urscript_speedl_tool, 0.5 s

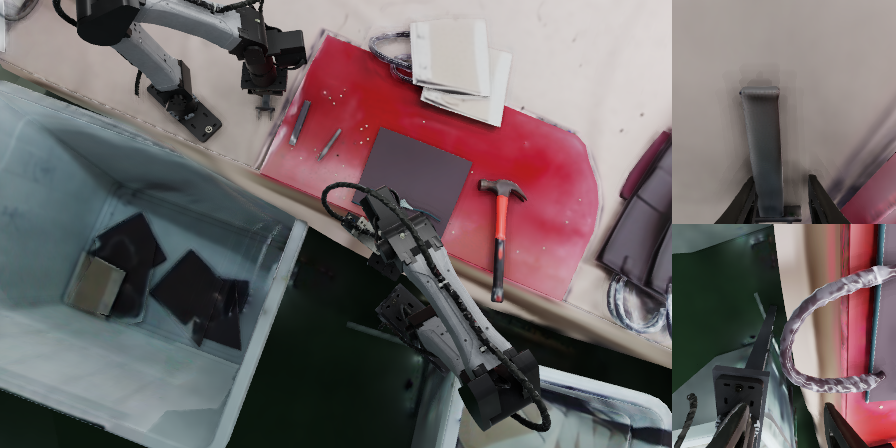R 112 906 85, 0 100 -1, 56 1 83, 52. L -160 998 486, 0 100 0, 100 0 -5, 38. Camera 990, 0 99 16, 100 0 0

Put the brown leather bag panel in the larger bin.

speedl(in_tool([0.018, -0.002, 0.056, 0.00, 0.00, 0.00]), a=5) # right
rq_move(135) # right
speedl(in_tool([0.009, 0.000, -0.096, 0.00, 0.00, 0.00]), a=5) # left
rq_move(150) # left
